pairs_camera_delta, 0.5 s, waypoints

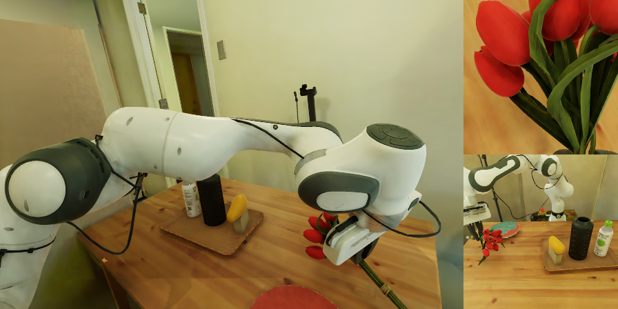R 296 238 491, 19 79 58, 88 -40 26, 15. Camera 502, -13 -95 -28

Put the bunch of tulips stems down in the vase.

position x=-123 y=-112 z=+74 rotation rx=+20.1 ry=-11.1 rz=+8.4 grip=-15
